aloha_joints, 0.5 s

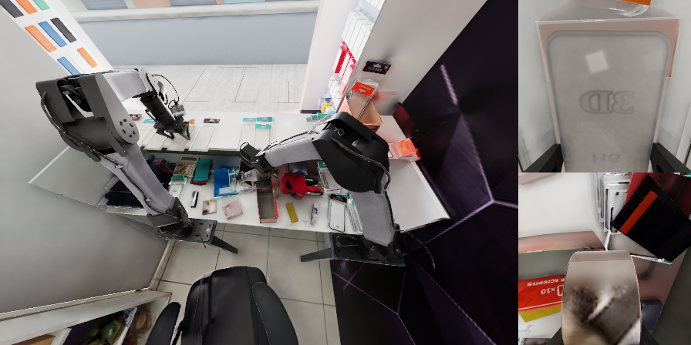R joints 58 128 82 -32 9 -43, 254 54 206, 24 8 -97, 95 17 25, 46. L joints 19 110 94 -69 3 19, 363 431 359, 8 -1 -100, 0 -100 1, 72. Camera -82 5 803, 53 10 -84, 11 -99 -5
[0.330, 1.922, 1.636, -1.198, 0.053, 0.331, 0.78, 1.012, 2.227, 1.427, -0.561, 0.164, -0.759, 0.50]

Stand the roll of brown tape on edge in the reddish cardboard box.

[0.332, 1.915, 1.637, -1.187, 0.056, 0.336, 0.76, 1.012, 2.227, 1.427, -0.561, 0.164, -0.759, 0.02]
